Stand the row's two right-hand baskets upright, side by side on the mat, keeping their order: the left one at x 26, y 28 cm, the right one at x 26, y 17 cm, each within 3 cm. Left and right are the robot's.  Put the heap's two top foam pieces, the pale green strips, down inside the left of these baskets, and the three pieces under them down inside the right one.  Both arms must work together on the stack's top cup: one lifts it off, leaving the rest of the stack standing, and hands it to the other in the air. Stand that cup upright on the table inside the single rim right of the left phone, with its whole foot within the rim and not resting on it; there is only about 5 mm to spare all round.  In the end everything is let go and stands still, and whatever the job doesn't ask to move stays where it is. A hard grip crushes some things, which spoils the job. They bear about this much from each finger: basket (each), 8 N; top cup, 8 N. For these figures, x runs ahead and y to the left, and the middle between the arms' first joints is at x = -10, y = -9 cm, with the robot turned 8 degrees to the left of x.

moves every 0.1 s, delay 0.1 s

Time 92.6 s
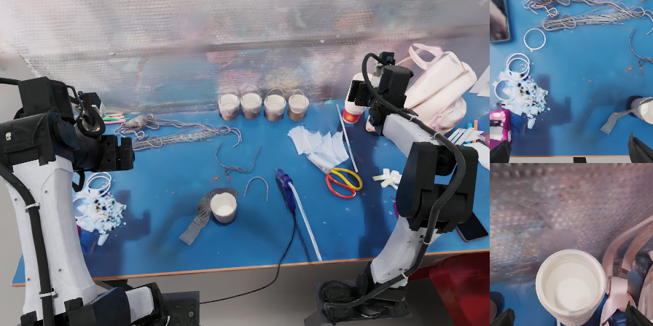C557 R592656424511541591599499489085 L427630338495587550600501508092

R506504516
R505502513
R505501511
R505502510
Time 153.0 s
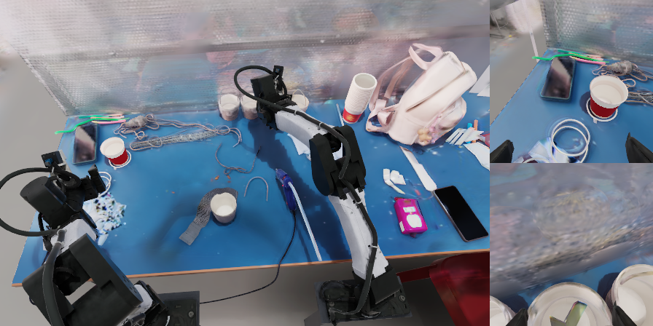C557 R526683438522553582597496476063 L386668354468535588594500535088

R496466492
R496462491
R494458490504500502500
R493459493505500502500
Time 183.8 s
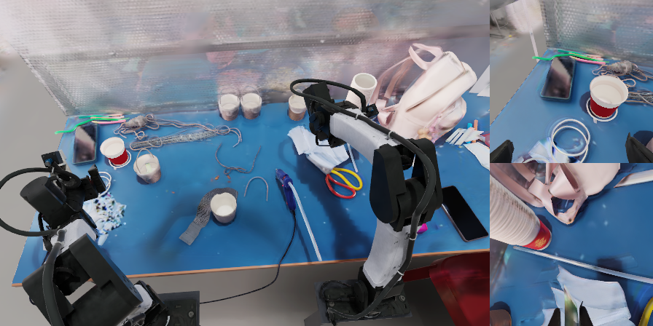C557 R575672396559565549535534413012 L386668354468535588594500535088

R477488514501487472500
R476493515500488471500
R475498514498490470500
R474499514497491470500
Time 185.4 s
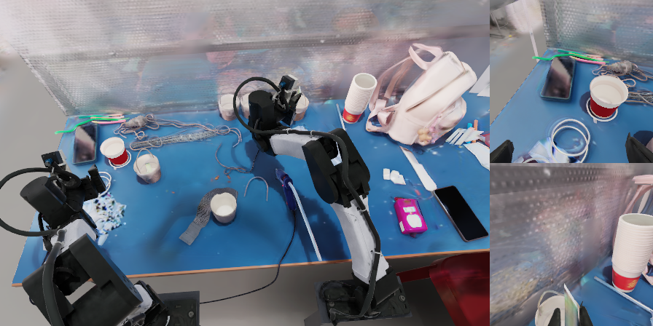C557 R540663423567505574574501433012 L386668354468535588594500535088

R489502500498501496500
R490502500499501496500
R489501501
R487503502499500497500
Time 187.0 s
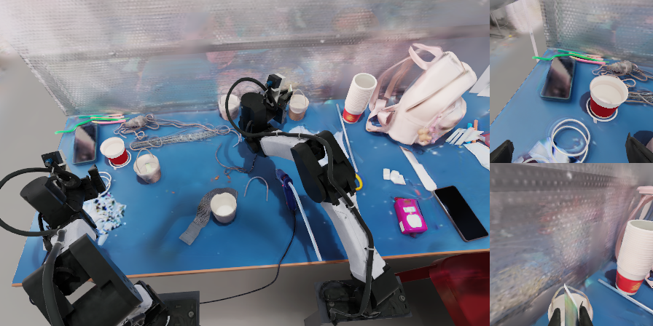C557 R534663425568501573573495432012 L386668354468535588594500535088

hold
R508501507
R517502514
R522504519
R526504523
R526507523
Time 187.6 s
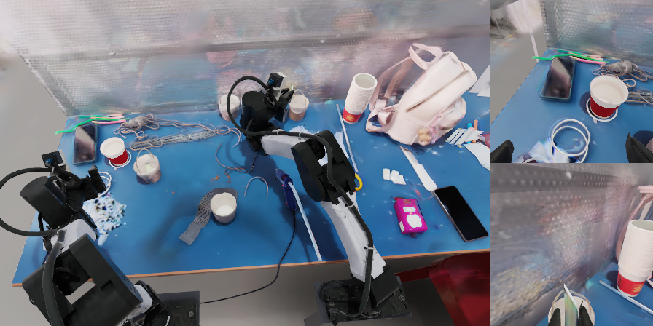C557 R536664427569500572572496431012 L386668354468535588594500535088

R522508521
R514512515
R508515510
R505517507
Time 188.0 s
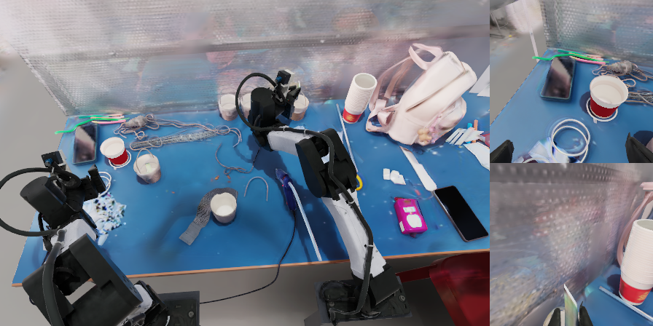C557 R542667432570501572572496430012 L386668354468535588594500535088

R505517506
R506517506
R506518506
R507513505
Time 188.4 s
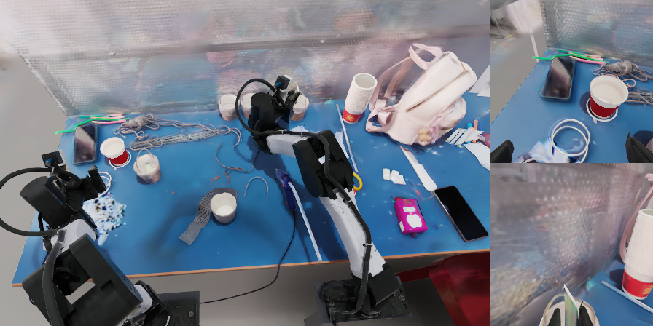C557 R541672432569501572572496431012 L386668354468535588594500535088

R507511505
R507510505
R507513505
R507513505
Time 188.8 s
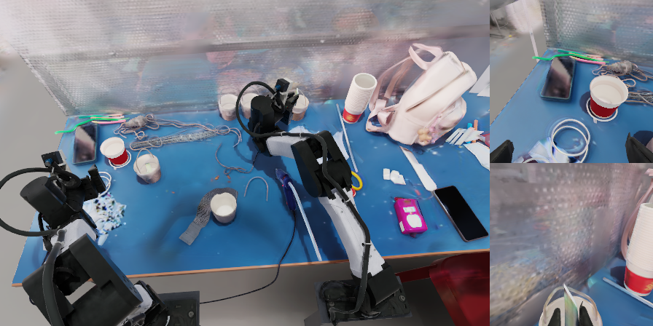C557 R541674432569500572572497431012 L386668354468535588594500535088

R507516505
R507519505
R507522505497499499500
R507522504496499498500
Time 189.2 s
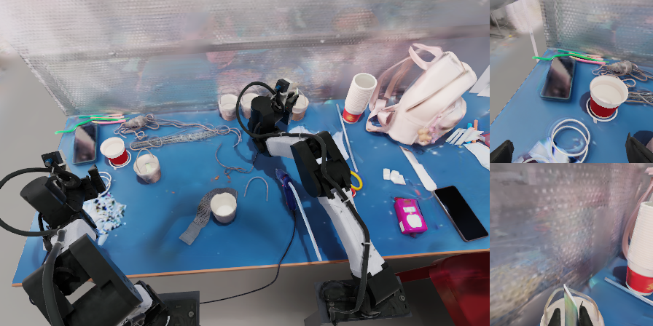C557 R541674432569499572572499431012 L386668354468535588594500535088

R508522504496499498500
R508522503496499498500
R508522503495499498500
R508521503495499498500
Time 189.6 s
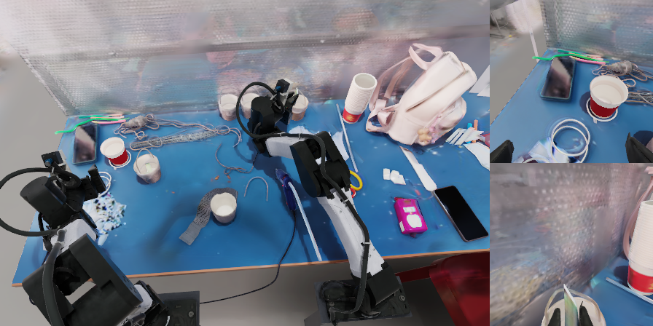C557 R541674433569499572572501431012 L386668354468535588594500535088

R508521503495499498500
R507521503495499497500
R506520502495500498500
R504511500497500499500
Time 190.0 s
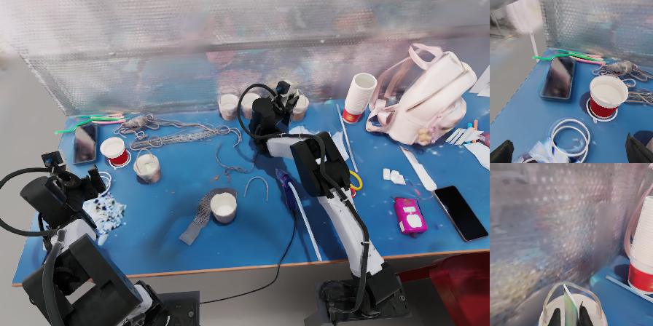C557 R542679433569501573573496431012 L386668354468535588594500535088

R500488500
R500488500
R500489500
R500489500
R500489500
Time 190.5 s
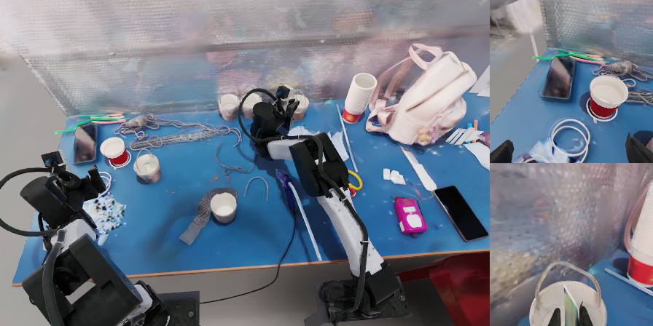C557 R543682433569502573573494431012 L386668354468535588594500535088

R500489500
R500490500
R500490500
R500490500
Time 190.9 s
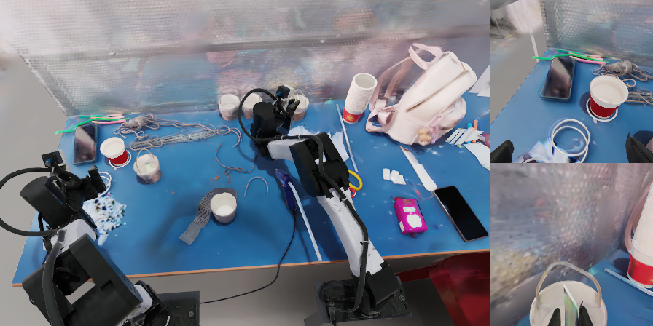C557 R543682433568502573573494432012 L386668354468535588594500535088

R500491500
R500491500
R500492500
R500494500
R500496500
hold
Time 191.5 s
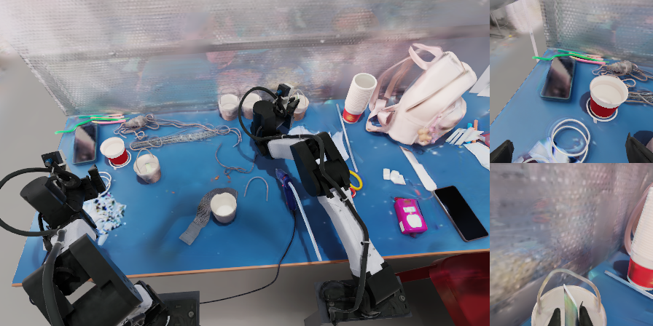C557 R543680433568501573573495432012 L386668354468535588594500535088

hold
hold
R500499501501500500514
R499499500501500500509
R499499500
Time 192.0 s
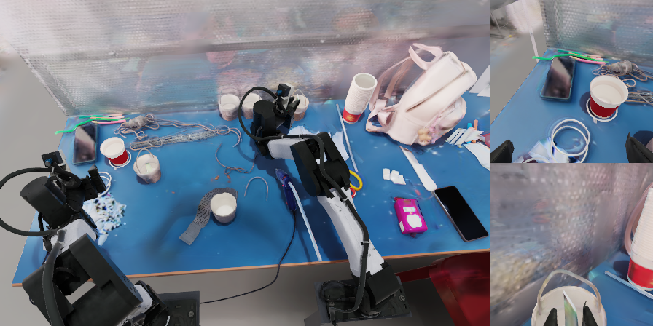C557 R543680433568501573573495432021 L386668354468535588594500535088

hold
hold
hold
hold
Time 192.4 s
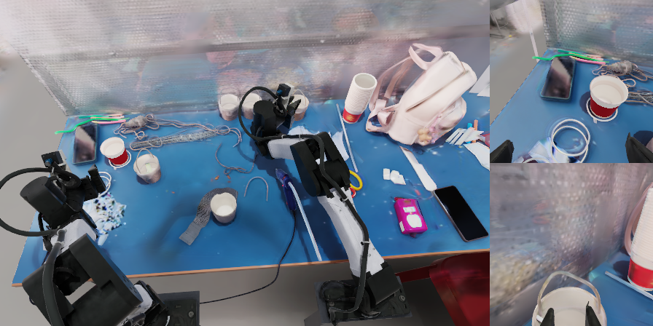C557 R543680433568501573573496432022 L386668354468535588594500535088

hold
hold
R493496495
R486491490
R481486482
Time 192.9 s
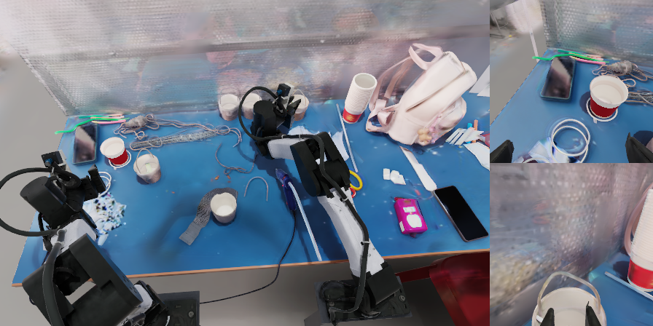C557 R543680433568501573573495432022 L386668354468535588594500535088

R475481476
R474481469496499497500
R478484465493499495500
R497490469487500490500
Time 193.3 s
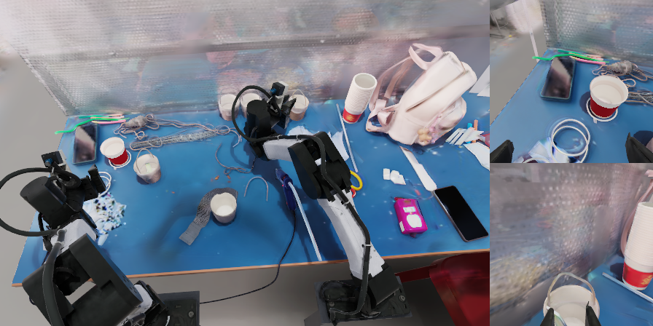C557 R537673427567500574574495433022 L386668354468535588594500535088

R512495474482501487500
R521501478479501485500
R523502480479500485500
R525503482478499485540
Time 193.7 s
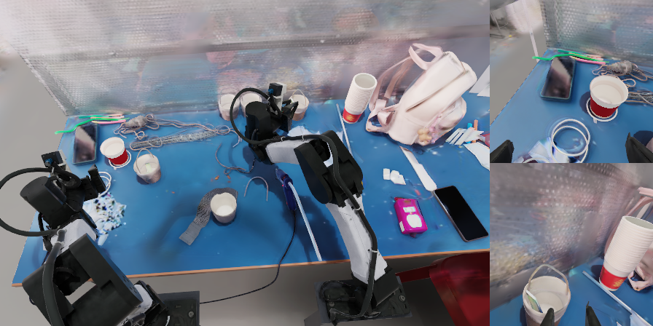C557 R539670419567505574572473436022 L386668354468535588594500535088

R527503484478498485540
R526503485478497486523
R524505485477496486500
R524506485477496487500
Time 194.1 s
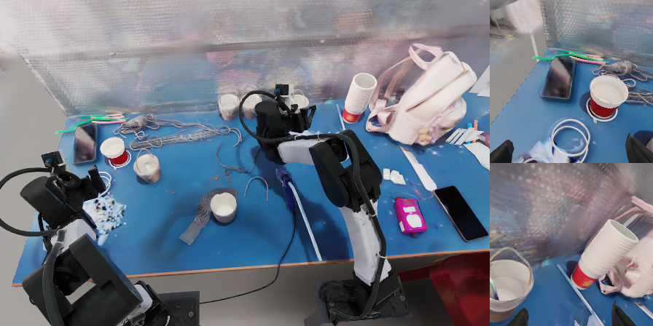C557 R547669414568511573566448446064 L386668354468535588594500535088

R524507484477496488500
R525508484476495488500
R525508484476495489500
R525509483476495490500
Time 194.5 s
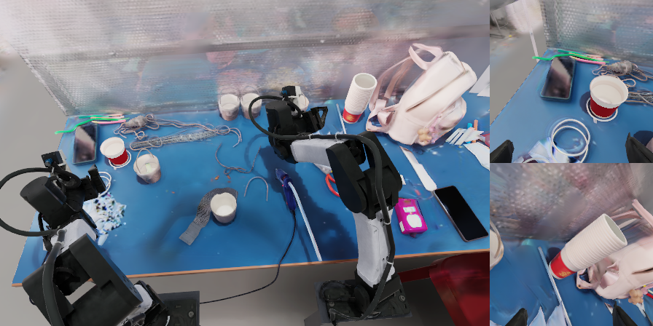C557 R556669409567519571559428464064 L386668354468535588594500535088

R524509483476495491500
R524510483476494491500
R524511483476494492500
R525513482475493492500
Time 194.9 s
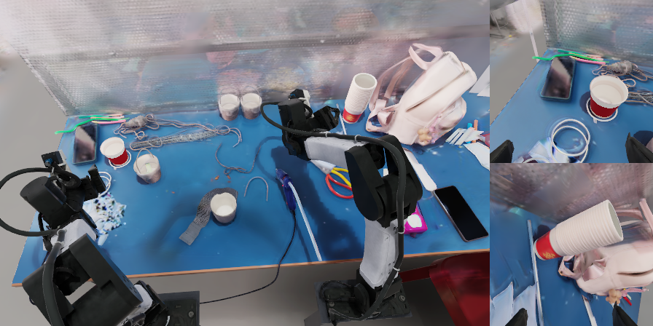C557 R564670404567530568552416486064 L386668354468535588594500535088

R525514482474493493500
R525514481474493493500
R524514481474492494500
R524516481473492495500
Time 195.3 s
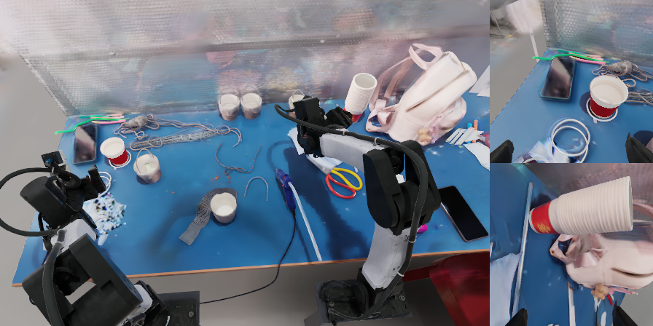C557 R573671399566541562545411511064 L386668354468535588594500535088

R524517481473492496500
R524517481473491498500
R524515482474491499500
R523513483475490500500
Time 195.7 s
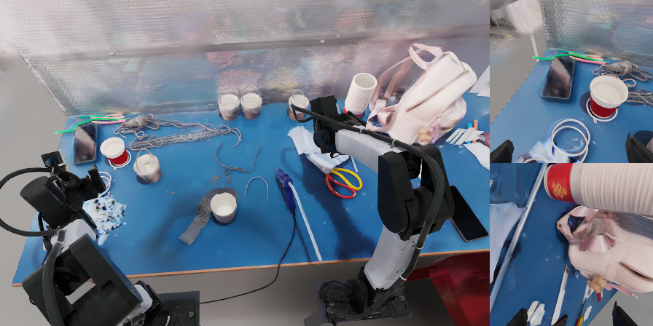C557 R583675392565555553539417539064 L386668354468535588594500535088

R522513484475489501500
R522512485475489502500
R522511486476489503500
R521512486477488504500
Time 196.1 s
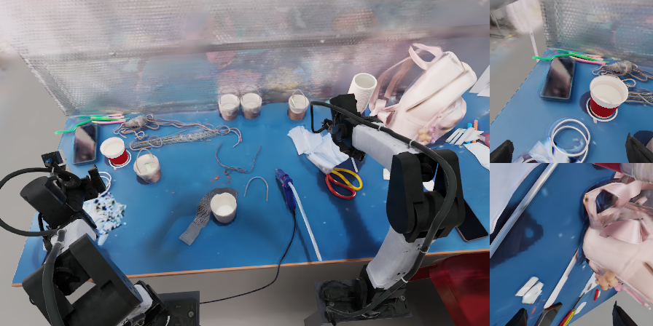C557 R592679386561568540535431563064 L386668354468535588594500535088

R521514486477488506500
R521516485476487507500
R521517485476487508500
R520523485476486510500
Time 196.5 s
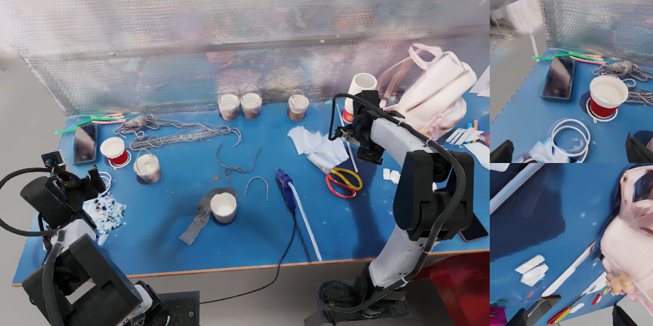C557 R601681380555579528532449580064 L386668354468535588594500535088

R520529485475486511500
R519536484474486513500
R516537485476487514500
R509531490482489512500
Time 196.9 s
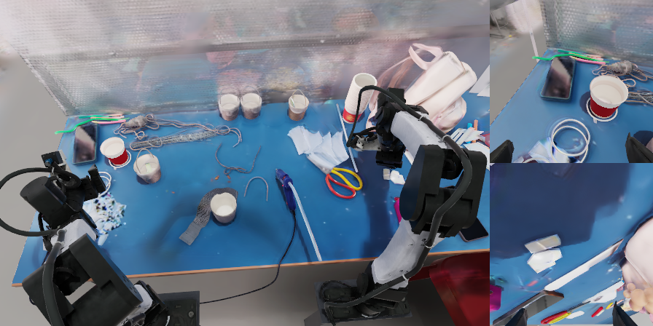C557 R610684374545588514527472592064 L386668354468535588594500535088

R505529492485490511500
R503528492486491510500
R504528491487493510500
R504527491488494509500
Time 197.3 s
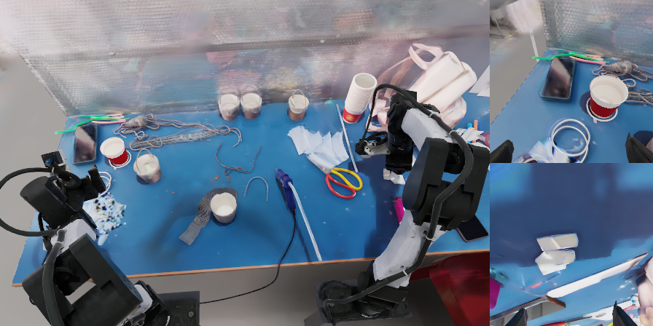C557 R614689372537593506521486597064 L386668354468535588594500535088

R502524493489495508500
R501523493490495508500
R500523493491496508500
R501523492491497508500
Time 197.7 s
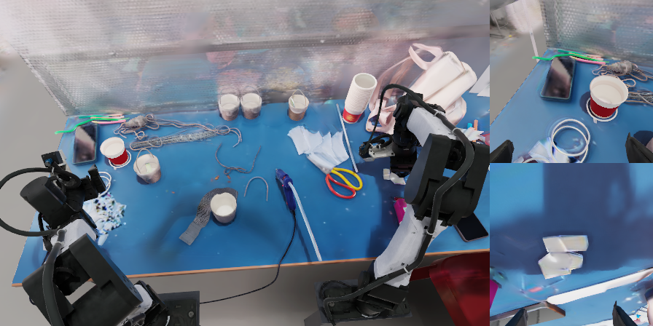C557 R616691371532595502518492598064 L386668354468535588594500535088

R501524492491497507500
R499522494492497506500
R497519494493498505500
R496517495494499505500
